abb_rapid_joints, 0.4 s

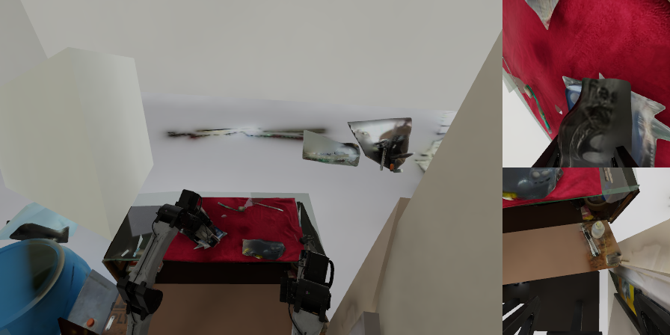R joints -12 76 98 -83 -6 -12, 280 -271 320, 49 1 -87, 3 -100 0, 95. L joints -10 127 150 -81 14 115, 490 99 286, 45 -32 -83, -64 53 -55, 45. Camera -128 -174 1103, 78 12 -61, 15 -99 0
T_ROB_R: MoveAbsJ [-11.6,76.5,97.7,-82.6,-6.1,-12.0], vmax, fine, tool0;
T_ROB_R: g_MoveTo 94.6;
T_ROB_L: MoveAbsJ [-10.4,127.2,149.7,-81.3,13.8,114.6], vmax, fine, tool0;
T_ROB_L: g_MoveTo 45.0;

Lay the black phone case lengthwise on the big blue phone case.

T_ROB_L: MoveAbsJ [-10.4,127.9,148.4,-81.0,13.3,115.0], vmax, fine, tool0;
T_ROB_L: g_MoveTo 33.9;
